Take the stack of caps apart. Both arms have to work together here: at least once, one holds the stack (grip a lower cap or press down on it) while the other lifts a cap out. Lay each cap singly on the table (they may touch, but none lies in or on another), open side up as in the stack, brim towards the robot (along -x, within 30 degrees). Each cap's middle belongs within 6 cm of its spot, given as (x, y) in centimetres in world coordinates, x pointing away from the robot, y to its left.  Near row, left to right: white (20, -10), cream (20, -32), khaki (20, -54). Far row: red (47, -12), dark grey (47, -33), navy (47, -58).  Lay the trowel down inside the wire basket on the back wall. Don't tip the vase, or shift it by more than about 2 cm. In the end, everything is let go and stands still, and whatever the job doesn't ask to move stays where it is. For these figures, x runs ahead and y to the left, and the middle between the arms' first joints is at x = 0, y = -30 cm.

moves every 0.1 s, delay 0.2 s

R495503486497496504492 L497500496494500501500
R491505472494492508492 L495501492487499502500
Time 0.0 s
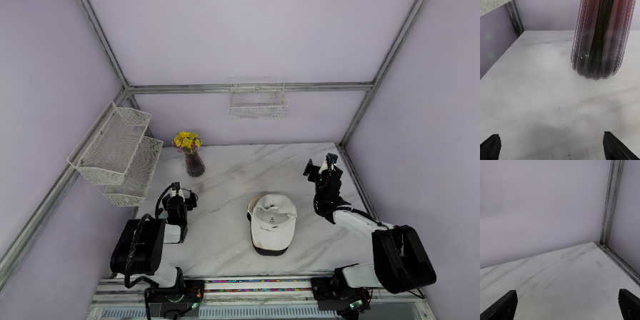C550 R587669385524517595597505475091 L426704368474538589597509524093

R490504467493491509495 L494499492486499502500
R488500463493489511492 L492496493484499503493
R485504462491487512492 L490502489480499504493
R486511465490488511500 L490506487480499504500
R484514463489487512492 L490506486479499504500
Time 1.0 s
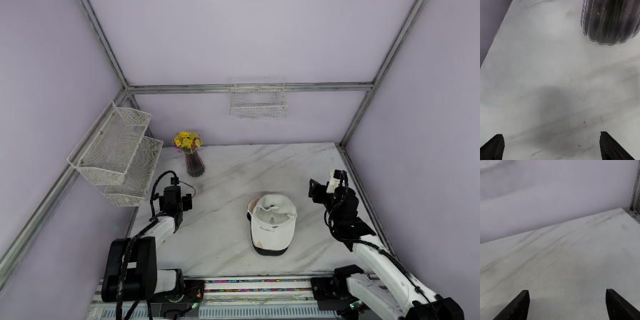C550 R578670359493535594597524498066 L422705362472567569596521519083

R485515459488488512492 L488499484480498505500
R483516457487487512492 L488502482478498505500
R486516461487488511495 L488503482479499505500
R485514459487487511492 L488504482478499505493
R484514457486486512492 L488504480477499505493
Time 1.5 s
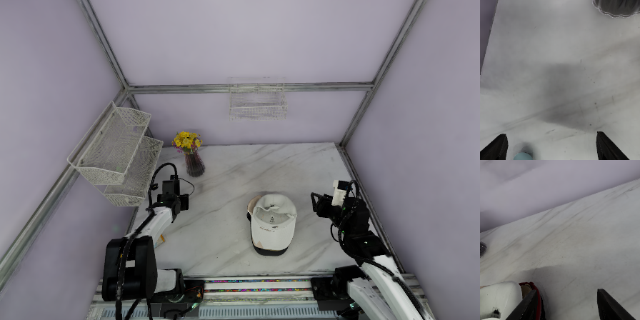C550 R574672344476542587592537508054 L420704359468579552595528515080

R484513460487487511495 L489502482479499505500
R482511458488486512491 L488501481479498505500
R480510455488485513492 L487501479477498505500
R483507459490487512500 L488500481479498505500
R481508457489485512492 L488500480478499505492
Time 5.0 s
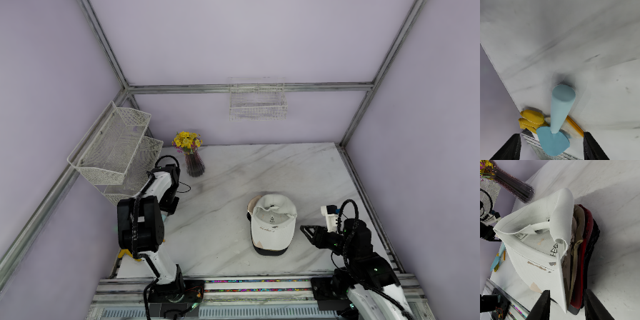C550 R556685319436551557572566522031 L409705343458589483590541487053

R485515528501507501500 L500532498498511488495
R487513527502507502500 L498537499500508491500
R492503521504506502500 L498538498501505494500
R495496515505505503500 L497534500502503496500
R498494509504504503500 L499523504503502497500
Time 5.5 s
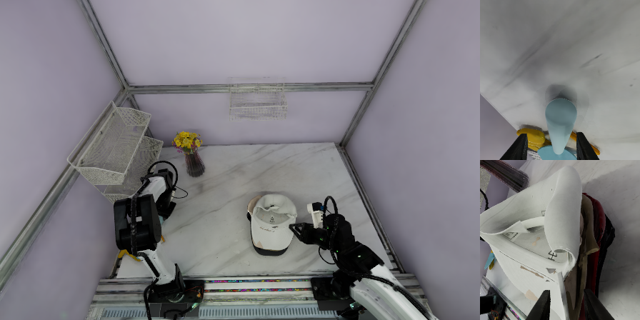C550 R549692324437555555573565519031 L406715340465592481592530475044

R499497506502503502500 L502514505504502497500
R500500503501503501500 L503510504503501497500
R500502502 L503510504503500497500
R501503501500502500469 L503510504504499497500
R501502501500502500469 L503510503504499497500
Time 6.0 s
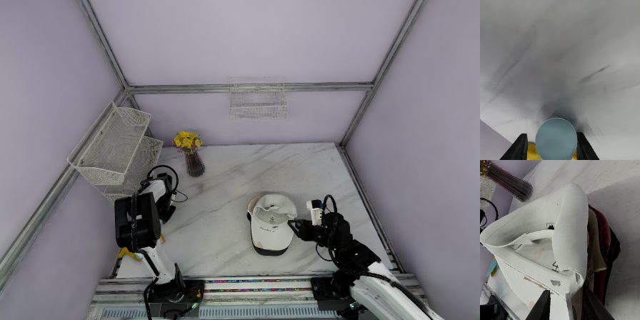C550 R548689326437551558572566520031 L405718339465592482592529472044

R501500501500501500488 L503510503504499498500
R500500501500500500492 L503510503503499498500
R500500501500500500492 L502510503503499498500
R500500501500500500492 L503510503503499498500
L503510503503499498478
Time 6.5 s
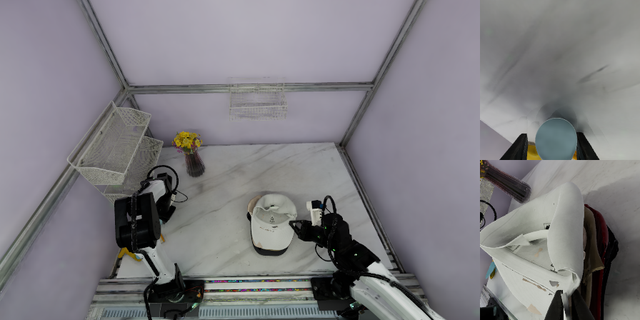C550 R548690326438552559573566518008 L405718339465592482591529472044

L503510503503499498478
L503509503503499498488
L502507501502499498494
L502507501502499498494
L502507501502499498494
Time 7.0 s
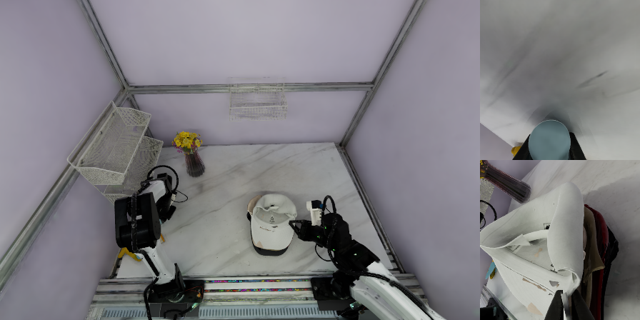C550 R548690327438552559573566518008 L405719340466592483592529472028

R500484499 L502507501502499498472
R500469499 L502507501
R500462499 L502507501
R499448500 L509487504503499498490
R500445498 L516467506505499498490
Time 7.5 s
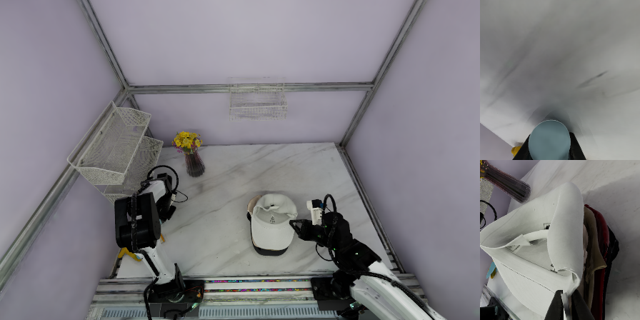C550 R548685327438552559573566518008 L405719340466592483592529472028

R501443497 L522447507509499497490
R501441496 L525429506513500496490
R502462494 L523433502512500496490
R503484493497499498492 L518448496508499497490
R503501493496499498492 L515467492503499497490
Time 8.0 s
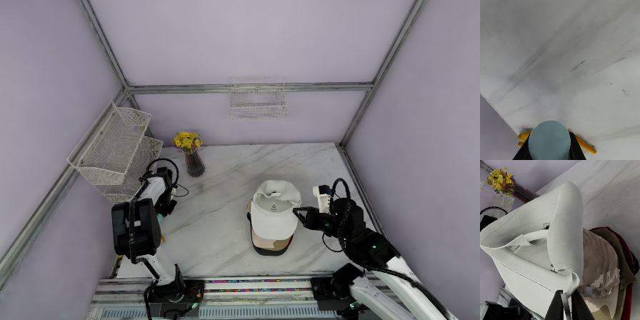C550 R547661328437549561571567520008 L410703344468595495592530476028

R503503494497499498492 L513477491501499497490
R502499496 L512477494503499498490
R502497497 L510475497505499498490
R501495498 L509475499505500499490
R501494499 L509476499505500499490
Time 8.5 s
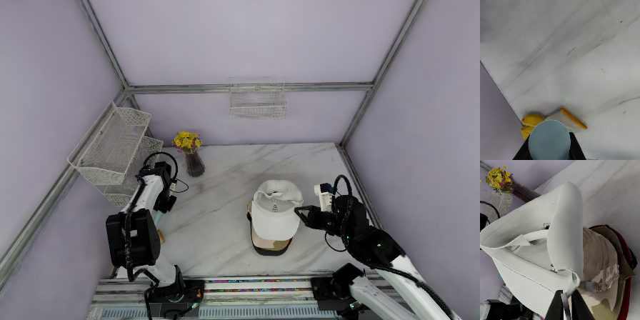C550 R548663327438553558573566518008 L412697343470595496593528477028

R500493500 L509477499505500499490
R499494500 L509477498505500499490
R499496499 L507480499505500499490
R499498499 L506482499504500499490
L506485499504500499490
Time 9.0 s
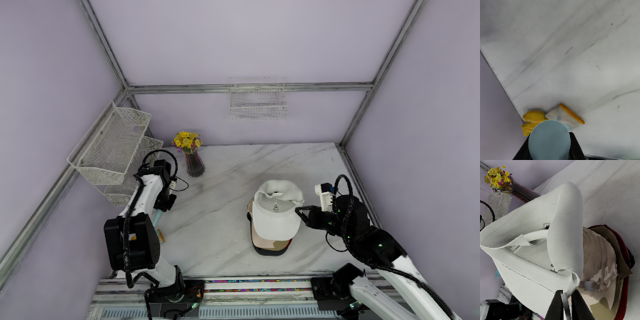C550 R548662327439553559573566518008 L414694343471596498593528477028

L506485499503500499490
L506485500504500500490
L505485500504500500490
L504487500503500500490
L503492499
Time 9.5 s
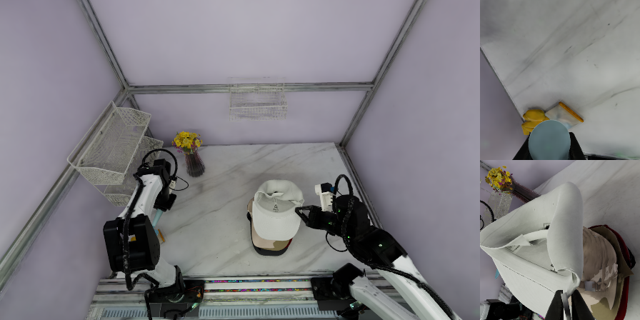C550 R548662327438553559573566518008 L414692343471596499593528477028

L501498499
L501502499
hold
hold
hold
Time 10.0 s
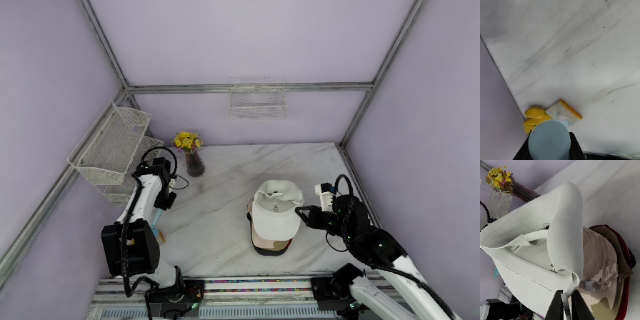C550 R548662327438553559573566518008 L415689342472596501593528478028

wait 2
R485500498499500501492 L508494497503502496490
R470500496498499501492 L515488494506503492490
R458499495497499502492 L521481492509505489490
R471498504498503503492 L518484491507505491490
R474496509499507503492 L519486490506506490490
R471495508500508504492 L521488490505507489490
R461492504500505505492 L524486489506507487490
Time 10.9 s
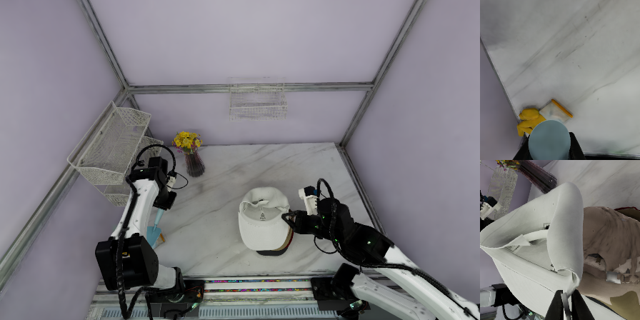C550 R536664323435557550572566520008 L420682341480597512595523479028

R470492505500505505492 L519488491505506490490
R472497508500507505492 L519486493505504490490
R469499506500506505492 L519483495505503489490
R460502504500504505492 L521478497506502487490
R458508502499503505492 L520469500508499486490
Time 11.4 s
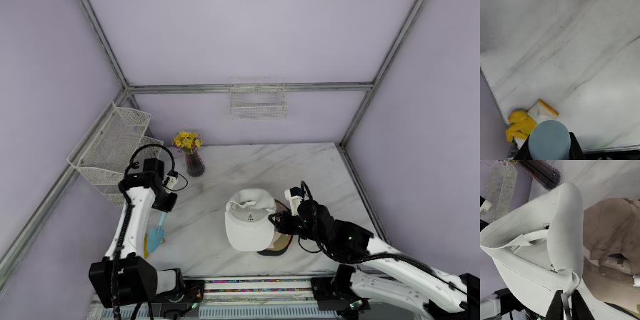C550 R522665321433557548571568519008 L427677338492598519596512476028

R460511504499504506492 L518466502509496486490
R461513504500505507492 L517466503508494485490
R472507505501505506492 L513477501505495489490
R473510505500505506492 L511476502504493488490
R472515504500504505492 L509474503503491488490
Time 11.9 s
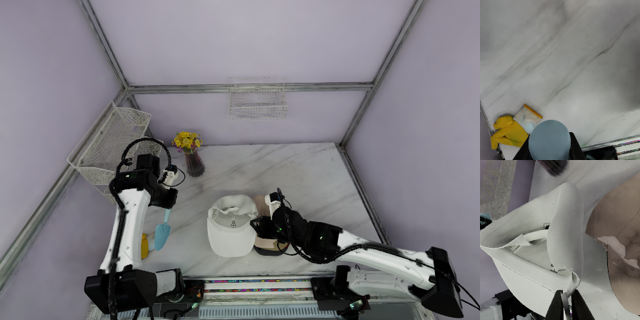C550 R506672318431558544570569518008 L433665338506595529598500479028

R466523502499503504492 L510468506504489486490
R474519502500503503492 L508476506503491489490
R474518502500503504492 L508480506501490488490
R471516503500503506492 L508479506501489487490
R465522501499503505492 L509472508502488486490
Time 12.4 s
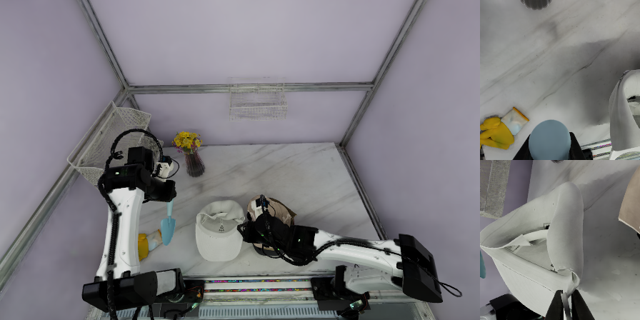C550 R495680317430558542568571517008 L437654339514592536599488490028

R473518501499503504492 L507478507503491488490
R471514501500503505492 L508478507502491488490
R468511502500503506492 L508479508502490487490
R462516502500503506492 L510473511503489486490
R472515501500503505492 L508479509503491488490
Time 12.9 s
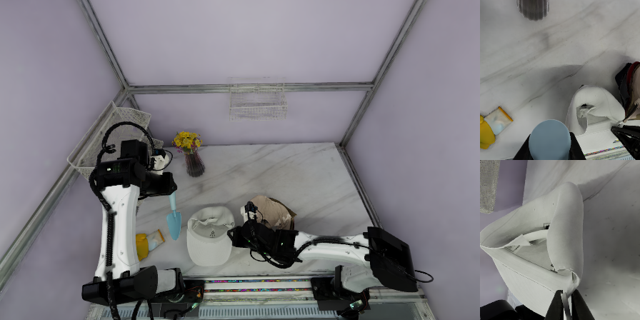C550 R484689316429558539567572515008 L439645341521589541597477500028

R481522502500503504492 L509479511503491487490
R486528503501503504492 L511479513503490486490
R487535504501503504492 L513476517504489485490
R493539502501503502492 L516471522506487483490
R499536501500503501492 L520468526507486480490
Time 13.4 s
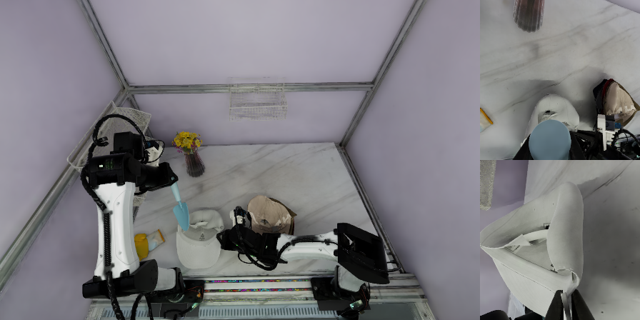C550 R475698315427556538565575515008 L442636344527583549592464512028

R502524501501503501492 L524467533509485478490
R503513502501503502492 L525467538511485477490
R504509501501503501492 L518476532509489483490
R506510501501503500492 L517476537511489483490
R507513501500503499492 L519475541512488483490
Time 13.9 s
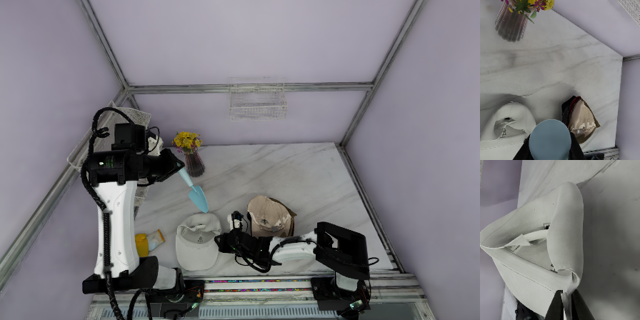C550 R473704316425554538563576515008 L451626351535573559579443523028

R508514500500503498492 L517479537512490486490
R507513500500503497532 L517480541513489485490
R504508500500502498532 L516480545514487485490
R504507500500501498524 L514479540514489487490
R504508500 L516475542517488486490
